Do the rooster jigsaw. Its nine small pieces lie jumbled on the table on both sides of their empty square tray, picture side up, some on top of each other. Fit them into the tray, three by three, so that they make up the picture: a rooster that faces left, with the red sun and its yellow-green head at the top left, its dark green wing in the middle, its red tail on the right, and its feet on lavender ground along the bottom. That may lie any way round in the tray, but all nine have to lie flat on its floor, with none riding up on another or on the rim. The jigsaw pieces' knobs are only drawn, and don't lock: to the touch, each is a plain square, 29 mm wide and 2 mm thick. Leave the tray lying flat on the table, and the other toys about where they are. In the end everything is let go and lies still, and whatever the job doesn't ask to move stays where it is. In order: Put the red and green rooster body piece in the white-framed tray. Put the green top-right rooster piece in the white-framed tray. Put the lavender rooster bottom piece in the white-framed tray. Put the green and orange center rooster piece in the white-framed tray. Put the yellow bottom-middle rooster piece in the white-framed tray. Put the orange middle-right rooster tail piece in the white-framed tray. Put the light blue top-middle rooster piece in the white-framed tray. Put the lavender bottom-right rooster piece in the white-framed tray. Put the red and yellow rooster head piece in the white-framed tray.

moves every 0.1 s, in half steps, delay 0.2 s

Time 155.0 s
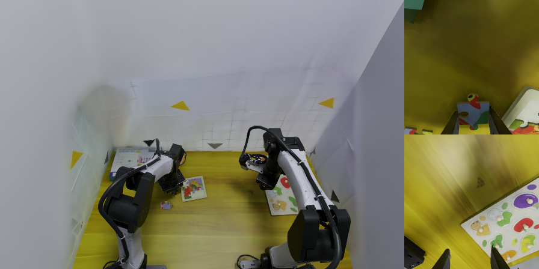C551 R563686341500600501552499585038 L475721350501600499587500550028

L596446508506646503500
L589456544506654499500
L554480545504658498500
L526498522502662500500
L513498507500656498500
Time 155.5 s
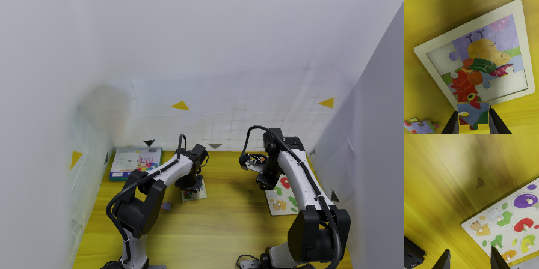C551 R563686341500600501552499585038 L492714346498600498596501473028

L515494507502650496500
L516498505502626496500
L516502501502604496500
L514504499502568496500
L510508499502542496500
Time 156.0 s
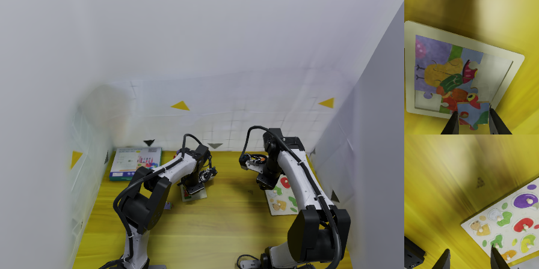C551 R563686341500600501552499585038 L493716346496600498543499410028

L508506499500524496500
L506500501500514496500
L508496501500510496500
L506496501500508496500
L506496501500506496500
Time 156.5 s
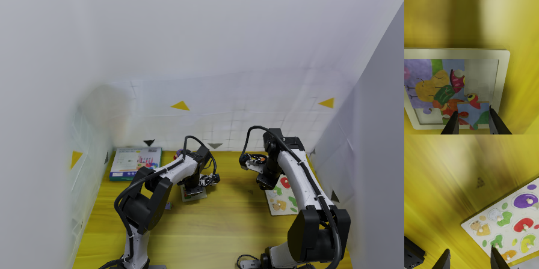C551 R563686341500600501552499585038 L494718346497600499523500403028

L506496503500506496500
L506496503
L506496503
L506496503
L504496502
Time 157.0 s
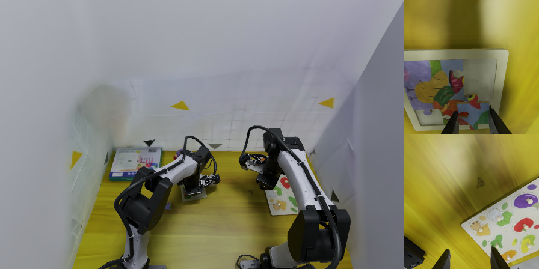C551 R563686341500600501552499585038 L494718346497600499520500402028

L504496502
L504496502
L504496502
L508502499
L512508495
L511512493
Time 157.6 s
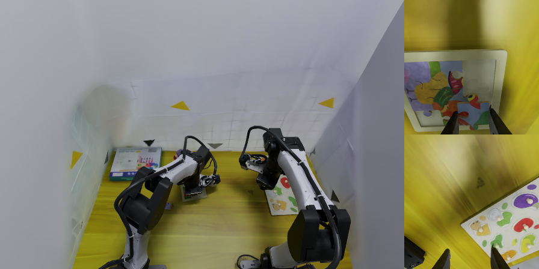C551 R563686341500600501552499585038 L494718346497600499519500402028

L507516489
L501518486
L497518488496496504500
L497516488496496504500
L497514490496496504500
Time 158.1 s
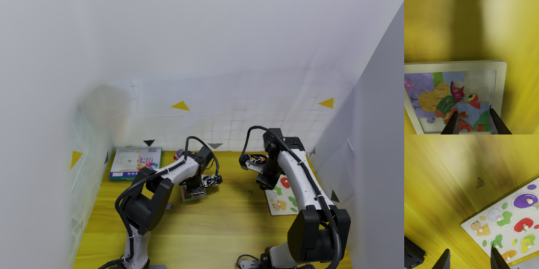C551 R563686341500600501552499585038 L496719346499600501518502402028

L495514490496496504500
L495512490496496504500
L495512490496496504500
L495510492
L497506494
L496504496
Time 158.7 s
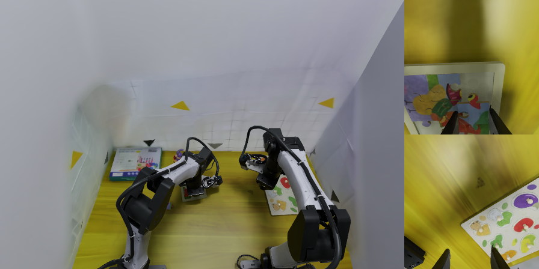C551 R563686341500600501552499585038 L496720346498600500518500402028

hold
hold
hold
hold
L500498502500500500514
